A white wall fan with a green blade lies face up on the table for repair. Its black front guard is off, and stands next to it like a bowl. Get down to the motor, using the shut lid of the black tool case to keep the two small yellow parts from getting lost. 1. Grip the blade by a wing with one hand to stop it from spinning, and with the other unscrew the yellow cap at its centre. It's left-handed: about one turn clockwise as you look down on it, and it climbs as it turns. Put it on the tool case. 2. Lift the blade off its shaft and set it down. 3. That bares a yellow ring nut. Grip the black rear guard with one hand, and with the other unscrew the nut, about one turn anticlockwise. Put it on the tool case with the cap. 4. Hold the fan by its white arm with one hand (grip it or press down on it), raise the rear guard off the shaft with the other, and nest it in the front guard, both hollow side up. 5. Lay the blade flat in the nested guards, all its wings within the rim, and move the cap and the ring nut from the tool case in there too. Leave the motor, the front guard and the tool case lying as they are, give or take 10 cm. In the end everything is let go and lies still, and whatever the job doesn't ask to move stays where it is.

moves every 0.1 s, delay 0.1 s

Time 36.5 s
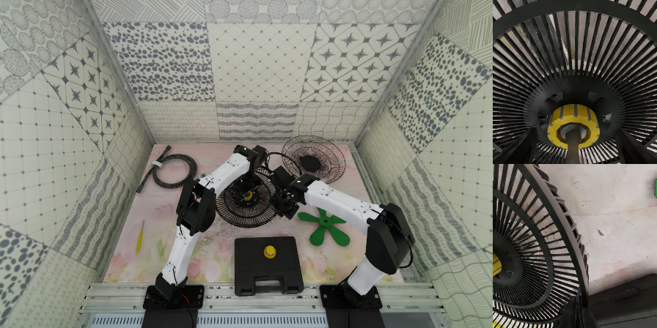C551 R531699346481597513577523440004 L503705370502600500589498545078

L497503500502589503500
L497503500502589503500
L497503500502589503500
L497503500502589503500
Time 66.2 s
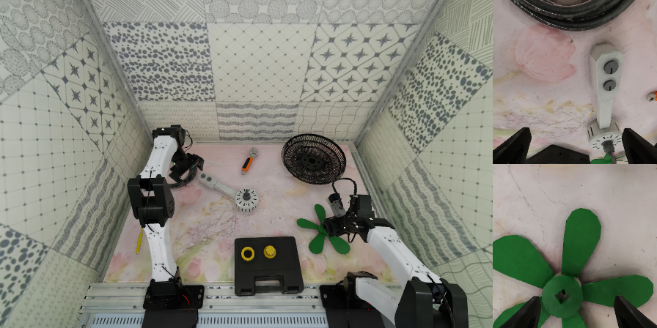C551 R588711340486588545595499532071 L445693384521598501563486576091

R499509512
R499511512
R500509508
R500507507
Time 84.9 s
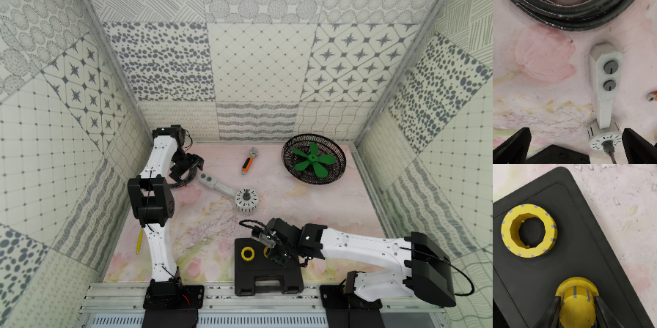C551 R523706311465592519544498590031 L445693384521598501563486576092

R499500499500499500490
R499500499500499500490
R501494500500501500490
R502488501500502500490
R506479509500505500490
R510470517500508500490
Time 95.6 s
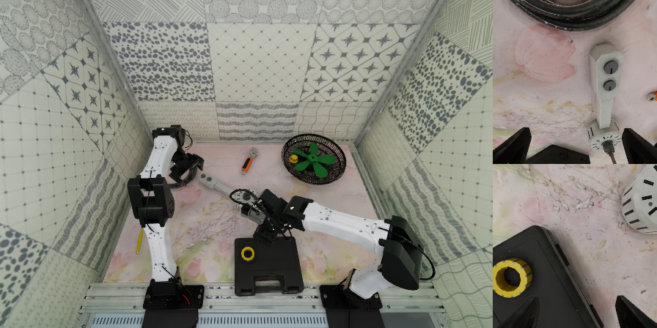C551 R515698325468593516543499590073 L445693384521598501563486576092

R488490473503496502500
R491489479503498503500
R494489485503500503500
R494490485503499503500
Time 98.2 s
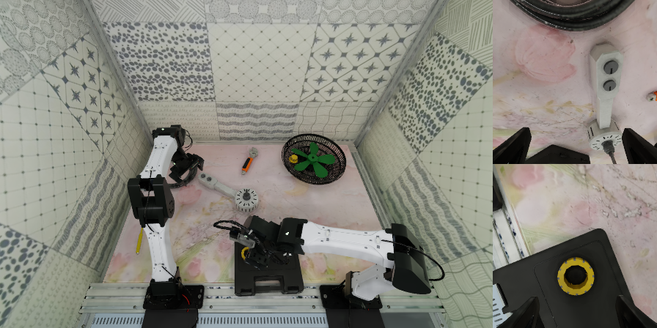C551 R506696308463592514533499594073 L445693384521598501563486576092

R495522501
R494524501
R494521501
R494519501
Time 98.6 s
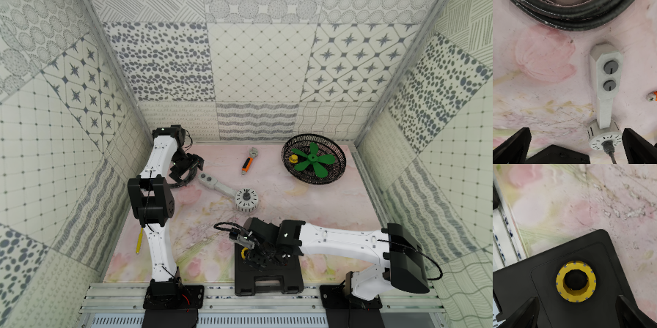C551 R505700309463592514533499594073 L445693384521598501563486576092

R494517502
R495519502
R496520501
R496520501
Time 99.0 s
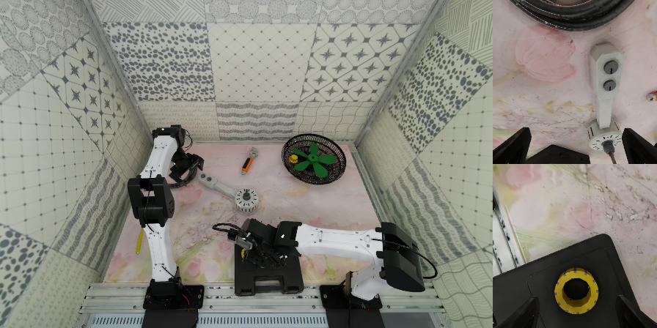C551 R504702309462591515533499594073 L445693384521598501563486576092

R496520501
R497518501
R499515501
R499512500
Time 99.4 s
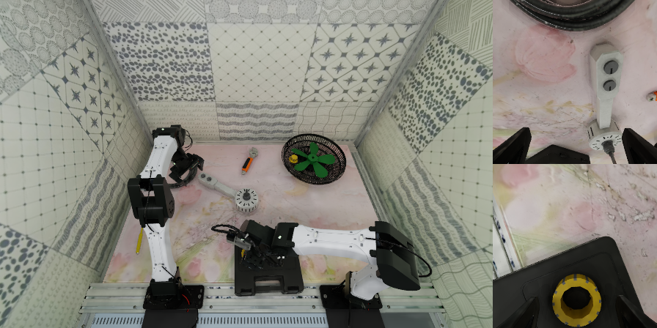C551 R503704309462591515533499594073 L445693384521598501563486576092

R500511500
R500512500
R501512500
R501510500
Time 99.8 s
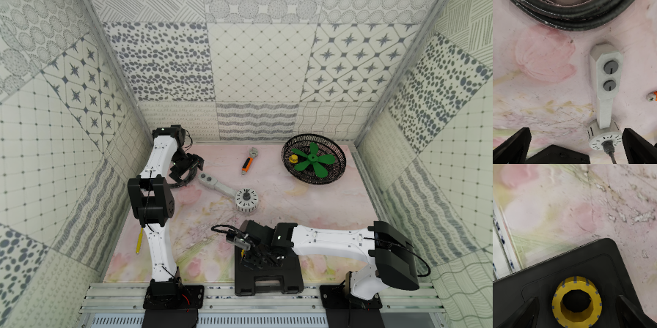C551 R502705310462591515533499594073 L445693384521598501563486576092

R501506500
hold
hold
hold
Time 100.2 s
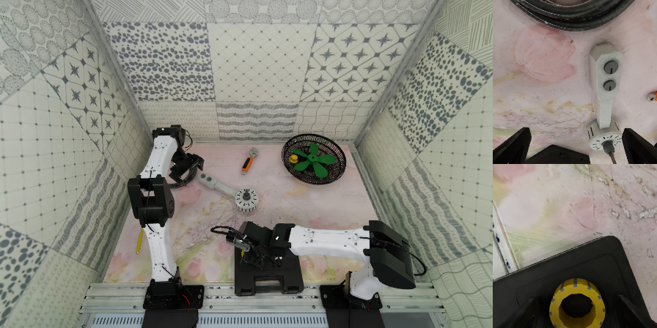C551 R503707309463592514533499594073 L445693384521598501563486576092

hold
R501500500500500500462
R500500500500500500462
R501500500500500500479
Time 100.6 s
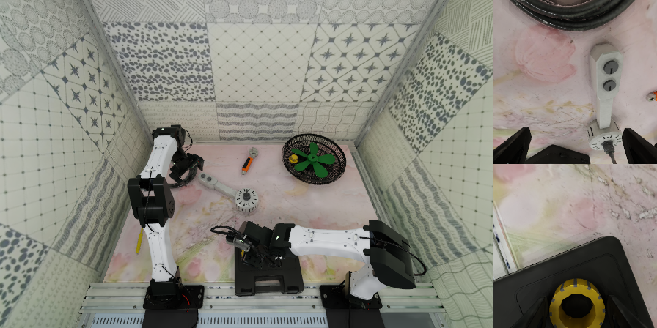C551 R503707309463592514533499594047 L445693384521598501563486576092

R501500500500500500490
R501500500500500500490
R500500500500500500490
R502495500500502499490
R504489500499504499490
R511479508498510498490
R518470515496515497490
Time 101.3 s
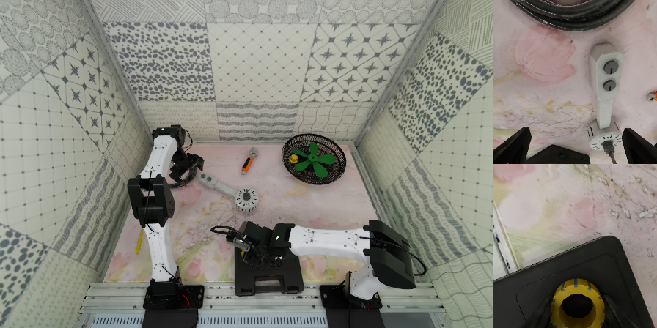C551 R503707309465593514535499594047 L445693384521598501563486576092

R523464524496518497490
R527462531497520498490
R529466529497519498490
R531471528497517498490
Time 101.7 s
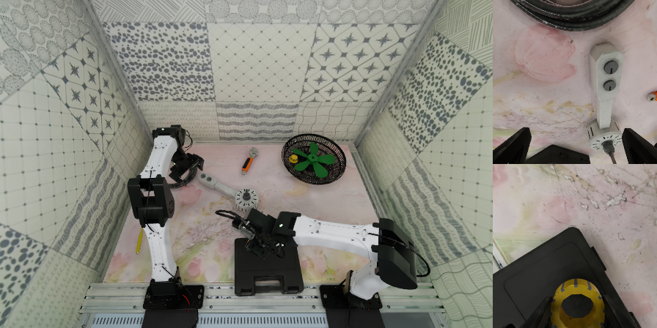C551 R510700318471594516552502585047 L445693384521598501563486576092

R532474529497517498490
R531474531498517498490
R522477521499512500490
R521478521499511500490
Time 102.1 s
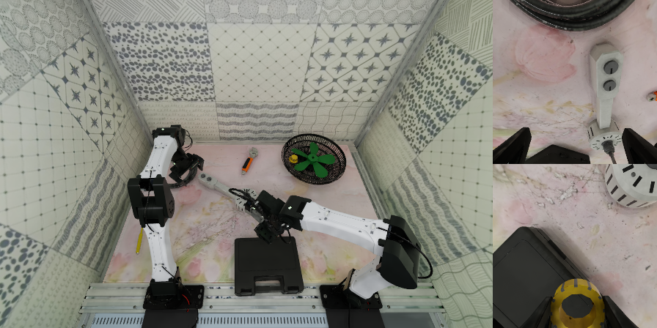C551 R519696329477596518566502575047 L445693384521598501563486576092

R524479524499513500490
R526477530499515500490
R520480523499512500490
R520484521499511500490
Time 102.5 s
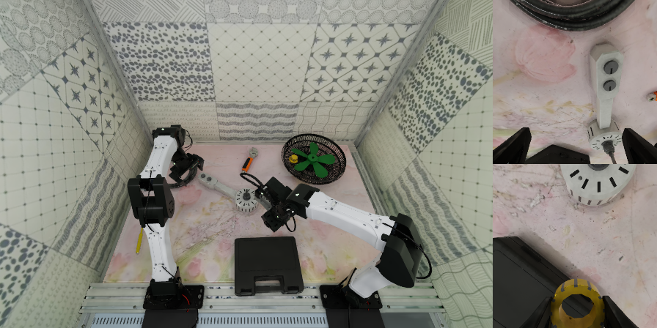C551 R527692338480596521576502564047 L445693384521598501563486576092

R523489523498512499490
R527491529498515498490
R521492524498512499490
R520493523498512499490
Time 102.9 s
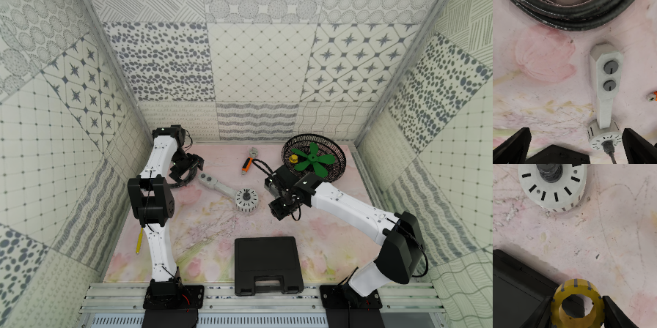C551 R535691347484596522584502553047 L445693384521598501563486576092

R522494525499513498490
R525493531499515498490
R521494525499512499490
R522494525500512498490
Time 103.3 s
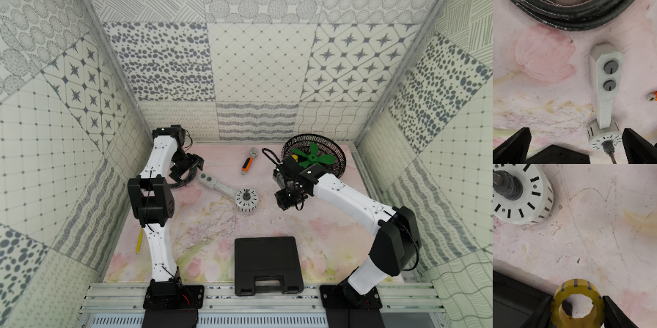C551 R541691355488597522591502542047 L445693384521598501563486576092

R524494526500513498490
R527494533500515498490
R522494526500513498490
R523494526500513498490
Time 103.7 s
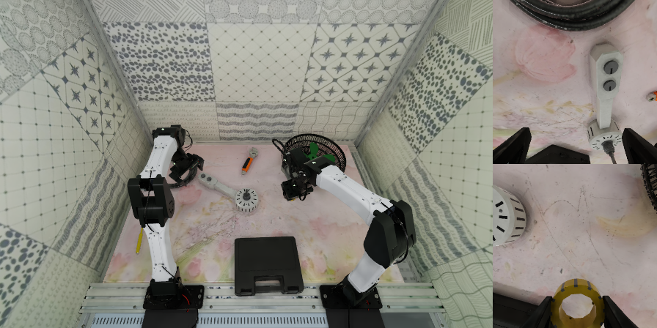C551 R549691364492597524596501529047 L445693384521598501563486576092

R524494526500514498490
R528494532501516498490
R524495525501513498490
R524495524501513498490
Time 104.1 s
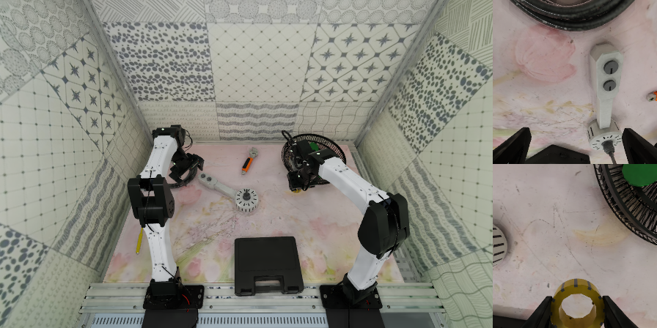C551 R556691373496597525599500516047 L445693384521598501563486576092

R524494526501513498490
R527494533501515498490
R523495525501513498490
R526496524500512498490
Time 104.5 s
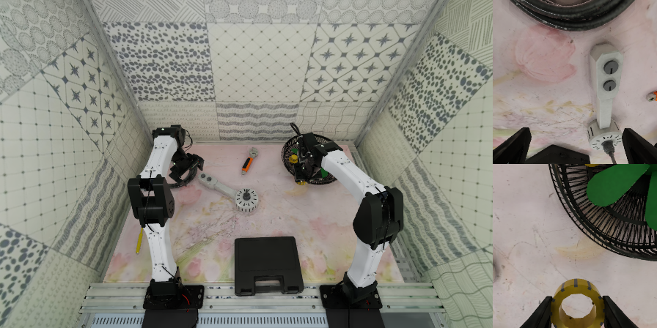C551 R562690381499596527600500505047 L445693384521598501563486576092

R526496524500510498490
R528494532501510499490
R523496524500508499490
R524501522499507498490
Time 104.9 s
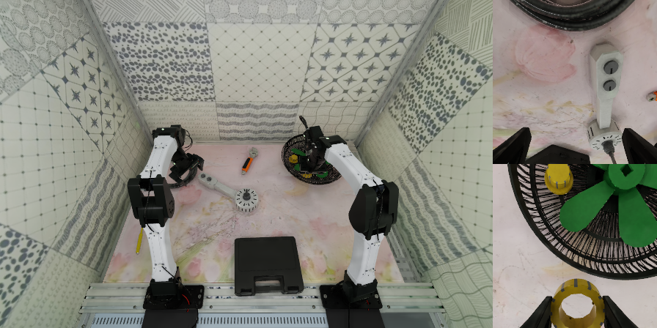C551 R570690392502596528600500494047 L445693384521598501563486576092

R523506523499505498490
R522507523499504498490
R519518521
R518526518
